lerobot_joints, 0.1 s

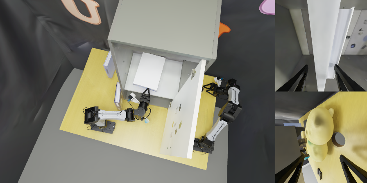R joints -16 130 102 -68 -56 -12, 438 -380 85, 17 81 -56, -5 -56 -83, 94. L joints -75 82 55 27 -69 -91, 246 90 324, 99 -11 1, 0 2 100, 66. Camera -148 83 1519, 30 6 -95, 19 -98 0
{"right_j1.pos": -15.8, "right_j2.pos": 130.4, "right_j3.pos": 101.6, "right_j4.pos": -67.9, "right_j5.pos": -55.8, "right_j6.pos": -12.1, "right_grip.pos": 100, "left_j1.pos": -75.1, "left_j2.pos": 82.0, "left_j3.pos": 54.8, "left_j4.pos": 27.5, "left_j5.pos": -68.7, "left_j6.pos": -90.8, "left_grip.pos": 70}

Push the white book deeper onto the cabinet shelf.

{"right_j1.pos": -16.5, "right_j2.pos": 133.3, "right_j3.pos": 101.4, "right_j4.pos": -69.8, "right_j5.pos": -59.0, "right_j6.pos": -13.5, "right_grip.pos": 100, "left_j1.pos": -74.0, "left_j2.pos": 83.4, "left_j3.pos": 54.8, "left_j4.pos": 27.3, "left_j5.pos": -68.7, "left_j6.pos": -90.4, "left_grip.pos": 70}
